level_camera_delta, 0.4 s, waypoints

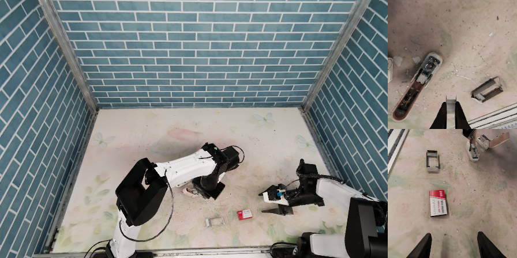R 275 817 329, -79 61 7, -6 -19 98, 56. L 59 804 353, -5 100 -3, 79 2 -61, 11. Camera 880, 1 77 64, 100 -2 0

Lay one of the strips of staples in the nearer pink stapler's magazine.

R500499499500500500500 L485509539496562501498
